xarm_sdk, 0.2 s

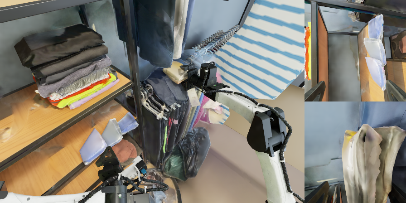R 645 -134 223, 83 49 -27, -23 -14 -96, 93. L 190 194 192, 94 21 -29, -25 -18 -95, 94. Camera -4 51 727, 66 -1 -75, -2 -100 0
right.set_servo_cartesian([645.5, -134.0, 222.8, -105.9, -0.2, -59.4])
right.set_gripper_position(838)
left.set_servo_cartesian([190.3, 193.6, 192.1, -106.7, -6.9, -75.5])
left.set_gripper_position(847)

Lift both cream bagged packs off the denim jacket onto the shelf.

right.set_servo_cartesian([643.6, -130.2, 221.8, -105.9, -0.2, -59.3])
right.set_gripper_position(846)
left.set_servo_cartesian([190.3, 193.6, 192.2, -106.7, -6.8, -75.4])
left.set_gripper_position(850)
